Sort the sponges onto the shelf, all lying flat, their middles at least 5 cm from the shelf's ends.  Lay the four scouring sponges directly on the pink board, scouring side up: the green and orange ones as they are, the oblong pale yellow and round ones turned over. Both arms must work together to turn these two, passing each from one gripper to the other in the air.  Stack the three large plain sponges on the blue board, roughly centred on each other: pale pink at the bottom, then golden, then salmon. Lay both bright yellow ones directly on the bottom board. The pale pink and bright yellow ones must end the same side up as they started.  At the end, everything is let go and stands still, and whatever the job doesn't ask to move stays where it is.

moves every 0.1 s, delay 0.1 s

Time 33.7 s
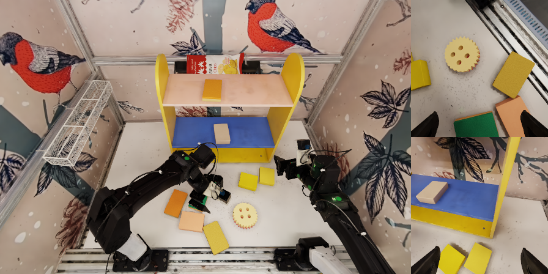C550 R580660364480537590598501522094 L511685324548584475440511421092

L499571445487532499500
L496552456488520499500
L497533468489512499500
L498512479492506497500
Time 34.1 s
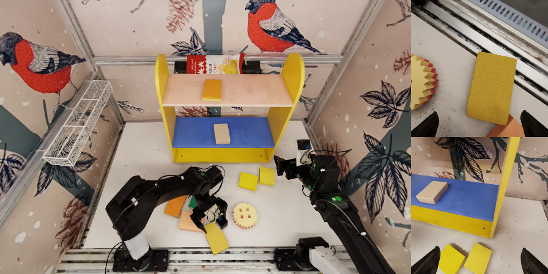C550 R580660364480537590598501522094 L510706312535583457419503441092

L498504481492503498500
L496503480491503499500
L494503478490502500500
L494503478490502501500
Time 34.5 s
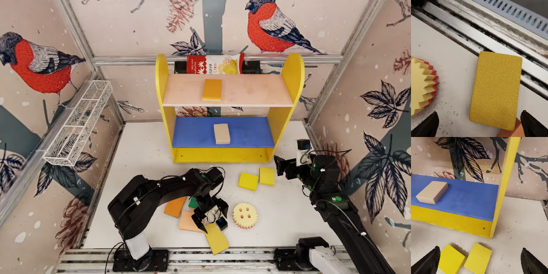C550 R580660364480537590598501522094 L512708313536583458418507443092

L493503478489502501500
L494501482491502501500
L496500487493501501500
L497500492495500501500
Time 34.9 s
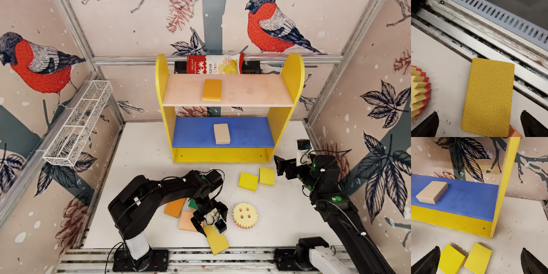C550 R580660364480537590598501522094 L511708309536580452417504444092

L498501495497500501500
L498501498
hold
hold
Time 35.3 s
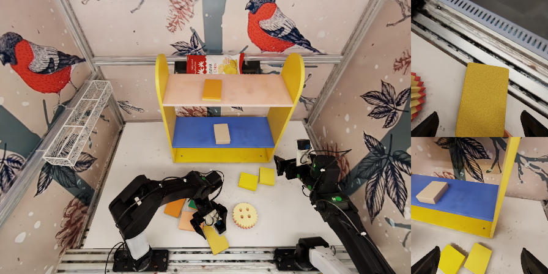C550 R580660364480537590598501522094 L510708307535579449417501444092

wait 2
L503505503502500499500
L506509505504500497500
L506518503503500498500
L506525501
L505527499502500500500
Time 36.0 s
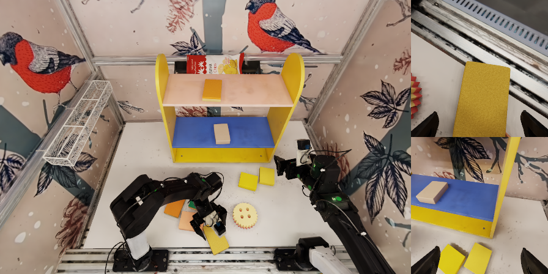C550 R580660364480537590598501522094 L510713306535579449417501445092

L505525498501500500500
L505518500
L503514501501499500500
L504507503
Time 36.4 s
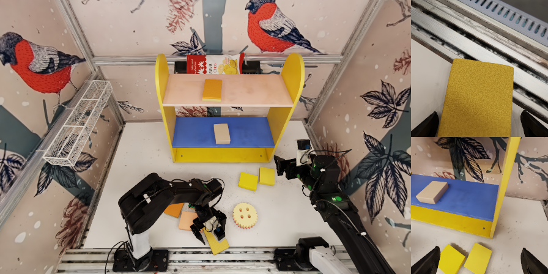C550 R580660364480537590598501522094 L509720304533579448416499446092

L505502504
L505500504502499499460
L505499504502499499460
L505499504502499499460
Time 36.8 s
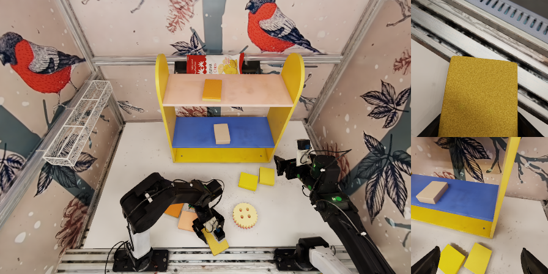C550 R580660364480537590598501522094 L509721304533579447416499446058

L505499504502499499460
L504499504502499499460
L504499504502499499460
L503499503
